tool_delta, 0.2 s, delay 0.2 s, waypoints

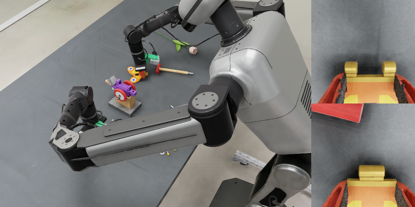R -65 969 1077, 17 99 3, 3 3 -100, 43. L -230 953 689, 7 100 -2, -51 1 -86, 43. Camera 983, 0 74 67, 100 0 0

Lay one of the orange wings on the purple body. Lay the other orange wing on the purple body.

R500500499500500500457 L523496486499499501457
